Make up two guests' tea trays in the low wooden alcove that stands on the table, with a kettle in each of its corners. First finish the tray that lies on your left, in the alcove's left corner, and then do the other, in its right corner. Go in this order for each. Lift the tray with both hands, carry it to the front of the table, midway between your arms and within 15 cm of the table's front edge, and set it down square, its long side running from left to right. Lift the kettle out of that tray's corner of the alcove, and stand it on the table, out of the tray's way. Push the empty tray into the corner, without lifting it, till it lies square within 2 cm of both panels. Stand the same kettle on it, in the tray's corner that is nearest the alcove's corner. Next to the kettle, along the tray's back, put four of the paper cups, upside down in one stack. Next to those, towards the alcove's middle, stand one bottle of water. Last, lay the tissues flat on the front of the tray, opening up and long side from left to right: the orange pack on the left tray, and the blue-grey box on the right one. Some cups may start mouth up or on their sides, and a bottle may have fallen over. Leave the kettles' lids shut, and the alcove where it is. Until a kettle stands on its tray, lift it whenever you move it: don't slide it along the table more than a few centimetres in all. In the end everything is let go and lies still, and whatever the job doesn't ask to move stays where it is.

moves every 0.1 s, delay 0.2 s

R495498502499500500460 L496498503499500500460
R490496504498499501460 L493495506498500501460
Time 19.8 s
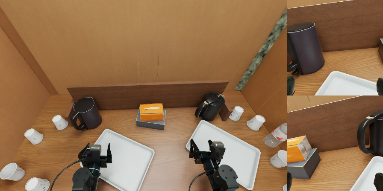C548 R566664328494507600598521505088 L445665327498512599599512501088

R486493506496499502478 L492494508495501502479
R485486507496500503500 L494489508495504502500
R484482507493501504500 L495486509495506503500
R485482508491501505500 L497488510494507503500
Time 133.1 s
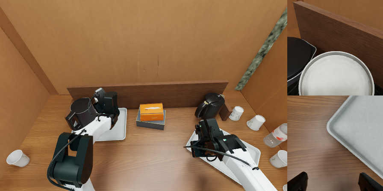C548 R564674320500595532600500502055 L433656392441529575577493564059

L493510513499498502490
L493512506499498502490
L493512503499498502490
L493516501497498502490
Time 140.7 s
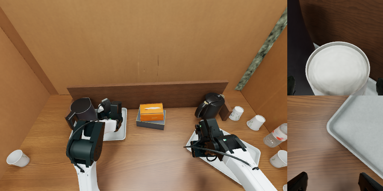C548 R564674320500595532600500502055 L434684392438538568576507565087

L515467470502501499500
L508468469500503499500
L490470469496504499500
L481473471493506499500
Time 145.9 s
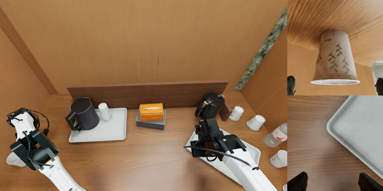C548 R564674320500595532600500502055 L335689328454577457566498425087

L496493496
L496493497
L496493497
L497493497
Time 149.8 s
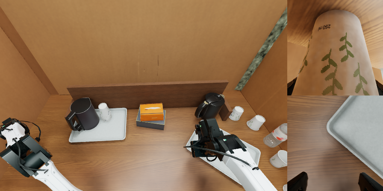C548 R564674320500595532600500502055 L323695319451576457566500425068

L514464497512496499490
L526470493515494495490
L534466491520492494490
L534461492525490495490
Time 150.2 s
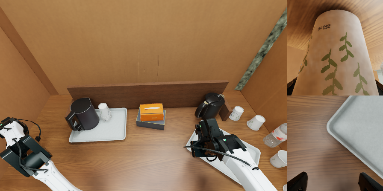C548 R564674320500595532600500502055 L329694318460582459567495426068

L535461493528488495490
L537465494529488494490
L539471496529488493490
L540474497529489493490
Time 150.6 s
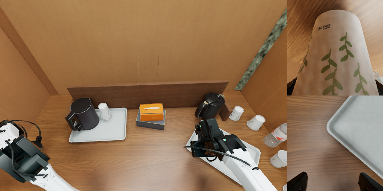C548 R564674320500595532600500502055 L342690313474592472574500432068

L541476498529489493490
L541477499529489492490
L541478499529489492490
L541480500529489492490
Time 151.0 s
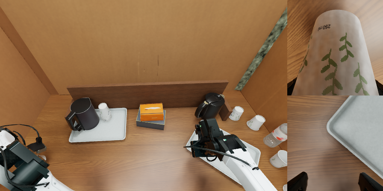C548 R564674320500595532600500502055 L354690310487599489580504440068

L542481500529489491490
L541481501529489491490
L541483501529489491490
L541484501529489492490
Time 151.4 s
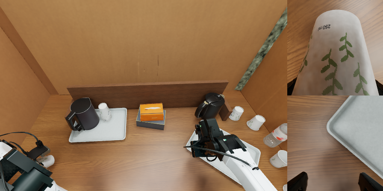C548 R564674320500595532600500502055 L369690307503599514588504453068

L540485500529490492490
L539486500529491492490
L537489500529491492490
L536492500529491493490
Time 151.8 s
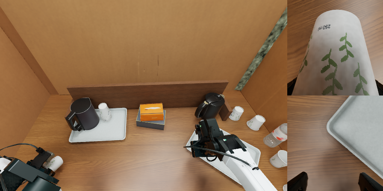C548 R564674320500595532600500502055 L383692303513592537594501465068

L532500501526492494490
L525505503523494495490
L515500505517497498490
L507502506512498500490
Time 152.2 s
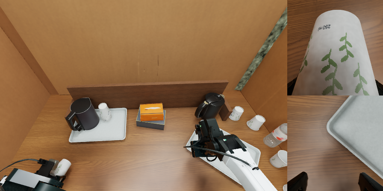C548 R564674320500595532600500502055 L395697300519580557597495475068

L502507506508499502490
L502510504506499501490
L503507502504499501490
L501504502504499502490
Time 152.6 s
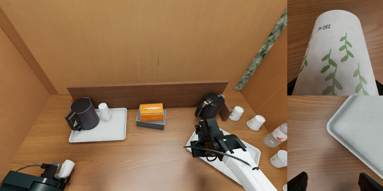C548 R564674320500595532600500502055 L397701301520575563597494476068

L500502502504499503490
L499501502504499502490
L499500502504499502490
L496495502504499504490
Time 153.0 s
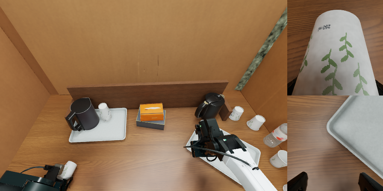C548 R564674320500595532600500502055 L397706301521575563597493476068

L494491502503500506490
L494490501502500506490
L494490501502500506490
L494490501502500506521
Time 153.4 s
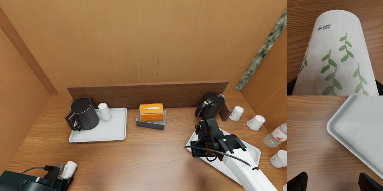C548 R564674320500595532600500502055 L397706302521574564597493476068

L494491501502500506521
L494491501502500506514
L495491501502500505500
L497493501502500504500
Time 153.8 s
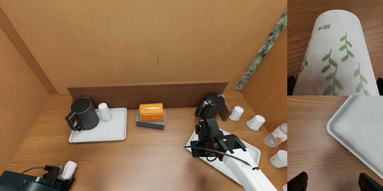C548 R564674320500595532600500502055 L397706302520574564597495476087

L499496500
L500498500
hold
hold
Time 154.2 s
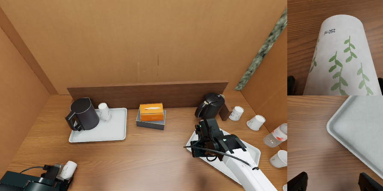C548 R564674320500595532600500502055 L395704302517574565597499475087

hold
hold
hold
hold
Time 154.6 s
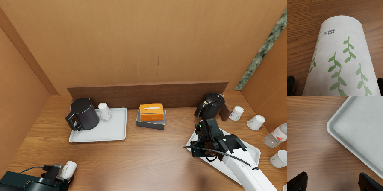C548 R564674320500595532600500502055 L396704302518574565597499475087

L493489495499499502500
L487479489499499505500
L484473483498499506500
L483473480496501507500
L489476488488502506500
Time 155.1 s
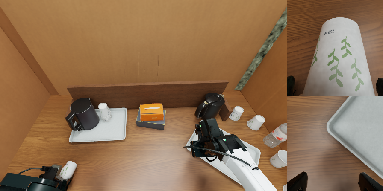C548 R564674320500595532600500502055 L394699299515573566598499478087

L493477495481502507500
L495478502476500507500
L497480506474498505500
L497484507473495503500
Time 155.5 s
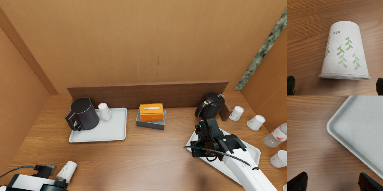C548 R564674320500595532600500502055 L393690298511581557597504475087

L496485507473494503500
L495487507473493504500
L494488507473493504500
L495490508473494504500
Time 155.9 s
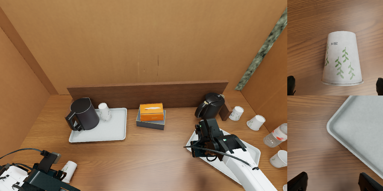C548 R564674320500595532600500502055 L395685303510592537596501473087

L494493509472494504500
L495494511471495506500
L494490512472495508500
L495490515473496511500
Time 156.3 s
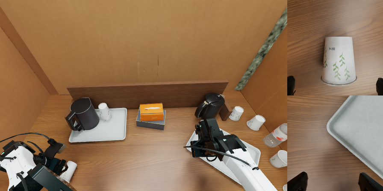C548 R564674320500595532600500502055 L397681307509598517596496473087

L496492517474496512500
L499500518475497513500
L499505518477497513500
L497513507481497512500
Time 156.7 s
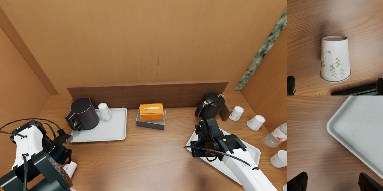C548 R564674320500595532600500502055 L400678314504599489596494473087

L494517497485497511500
L493518491489498509500
L495517491490500507500
L495516493492500505500
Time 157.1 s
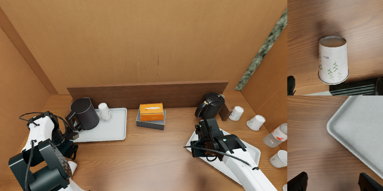C548 R564674320500595532600500502055 L401682316499597477597495475087

L494515495494501504500
L494514495494501504500
L494514494494501503500
L493513493495501503500
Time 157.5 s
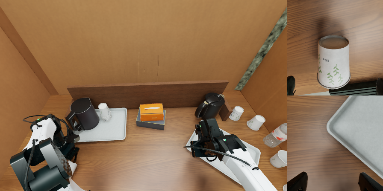C548 R564674320500595532600500502055 L401686314497597474597497476087

L494514493495501503500
L493512493495501503500
L493509493495501503500
L493506494495501503500
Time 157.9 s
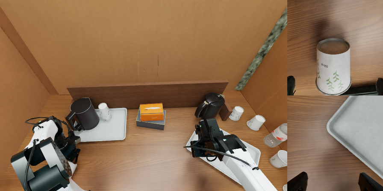C548 R564674320500595532600500502055 L401689314496597475597497475087

L494505495495501503500
L493504495495501503500
L493504495495501503500
L493504495495501503500
L494504496495500503500
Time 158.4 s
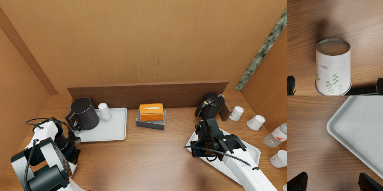C548 R564674320500595532600500502055 L401689314496596474597498475087

L496503498497500502500
L498501499
hold
hold
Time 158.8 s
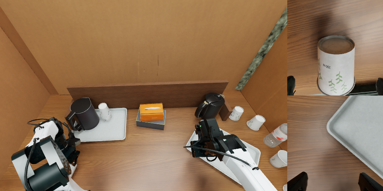C548 R564674320500595532600500502055 L399691312494595470597499475087

hold
hold
L501514496499498499500
L501528492498496499500
L502537486497496498500
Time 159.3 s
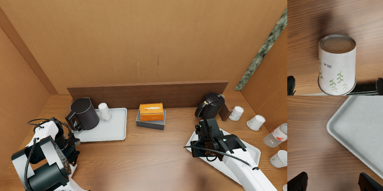C548 R564674320500595532600500502055 L399691313493595471597499474087

L502537483497498498500
L501530485
L501524487
L500512494499501499500
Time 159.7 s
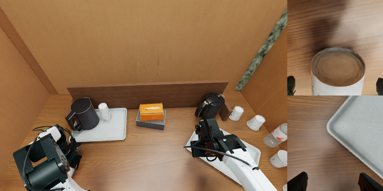C548 R564674320500595532600500502055 L399702310494595470598499478087

L499501499500501499500
L499498502
L499498502
L498498502
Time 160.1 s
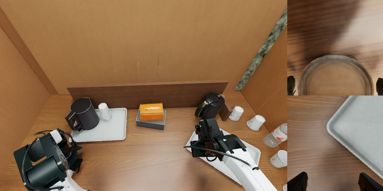C548 R564674320500595532600500502055 L399707308494595469598499478087

L498498502
L498498503501501500463
L498498502501501500463
L498498503502501500483
L498498503501501500492
L499498502501500500492
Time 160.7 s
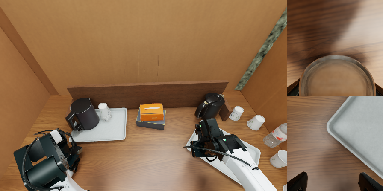C548 R564674320500595532600500502055 L399707308494595469597498478059

L499498503501500501492
L496484506503500502490
L493469510506500504490
L498460513507500504490
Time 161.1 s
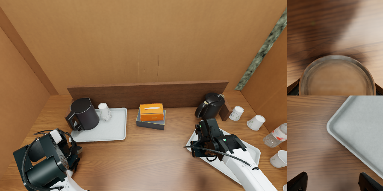C548 R564674320500595532600500502055 L398706308494595470597499477059

L503457515509500504490
L510468518512498503490
L516477521516497503490
L522482525519495503490
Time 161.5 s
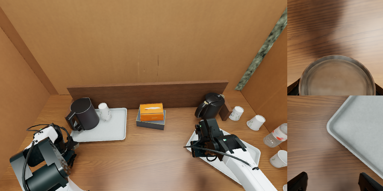C548 R564674320500595532600500502055 L396694312489597477597505478059

L526485525521494502490
L528487525522493501490
L528487527522493500490
L527486529523493500490
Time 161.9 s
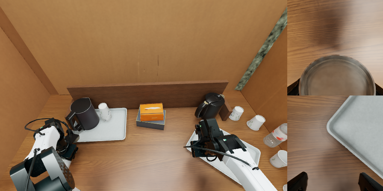C548 R564674320500595532600500502055 L400688321483599498597516483059

L527485529523493500490
L528485528523492499490
L528485528522492498490
L527485527522491498490
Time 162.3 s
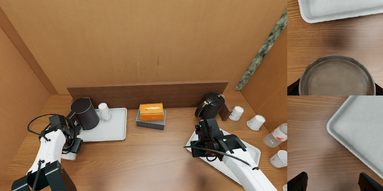C548 R564674320500595532600500502055 L406681332477594524597525494059

L525485526522491499490
L525485525522490499490
L525485524521490499490
L524485523520489498490
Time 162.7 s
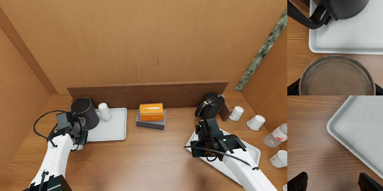C548 R564674320500595532600500502055 L412674344473584548596527507059

L522485521520489499490
L520486521519488499490
L519489520518487499490
L519494521516487499490
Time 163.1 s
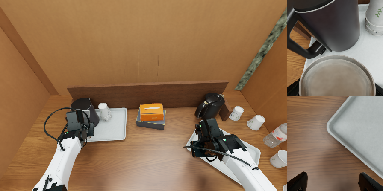C548 R564674320500595532600500502055 L419668353470571564595524518059

L518502521513487499490
L517498524514486499490
L516489525517486500490
L515479527519486500490
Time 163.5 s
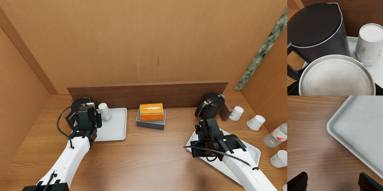C548 R564674320500595532600500502055 L427661365463554576593518532059

L514474529520485500490
L512475531519485500490
L511478530519485500490
L506484529517485500490
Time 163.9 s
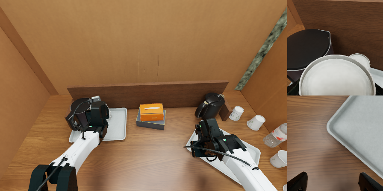C548 R564674320500595532600500502055 L433654377454535582589510545059

L503488529516486500490
L495493528513486501490
L489497527512487502490
L489503525509489501490
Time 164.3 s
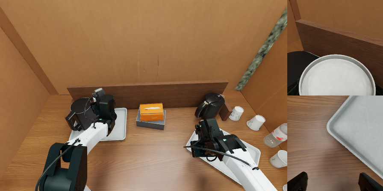C548 R564674320500595532600500502055 L434648389444519580582500557059

L490508522505492501490
L493508515502494501490
L494510506501496501490
L496512500500497501490
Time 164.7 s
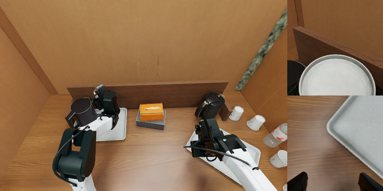C548 R564674320500595532600500502055 L432649397438511577577495563059

L497515498
L497520497497498501490
L497523496496498501490
L497525495495498501490
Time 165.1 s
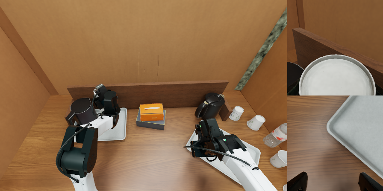C548 R564674320500595532600500502055 L432649398437508577577492564059

L498525495495498501490
L498524494496498501490
L498522495496499500490
L498519495495499500490
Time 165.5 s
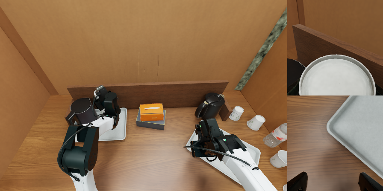C548 R564674320500595532600500502055 L431652398436509577576493564059

L498516496496499500490
L498516496496499500490
L498516496496499500490
L498516496496499500490
L499513497497499500490
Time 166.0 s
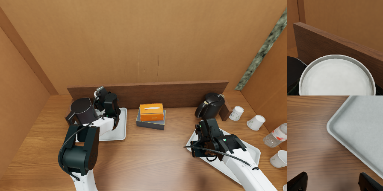C548 R564674320500595532600500502055 L431653397436509577576493564059

L499509498
L499505499
hold
hold
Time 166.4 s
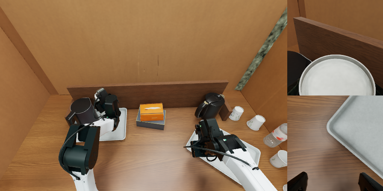C548 R564674320500595532600500502055 L431657396436511576576495565059

hold
L500510501497500501490
L500520502495500501490
L501526502494500501490
L501526502494500501490
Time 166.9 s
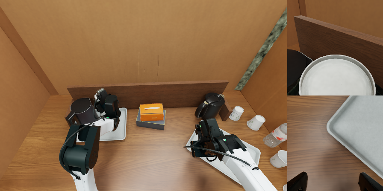C548 R564674320500595532600500502055 L431659397436512575576497565059

L501524502495500501490
L501521502496500501490
L501514502
L501511502498500500490
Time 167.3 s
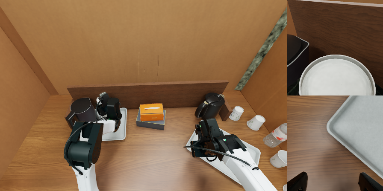C548 R564674320500595532600500502055 L431668397435517574576502565059

L501509502
L501509502499500500490
L501505502
L501505502
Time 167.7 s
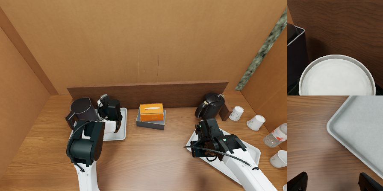C548 R564674320500595532600500502055 L431673397435520573575505565059

L501508502
L501509502499501501490
L501505501
L501500501
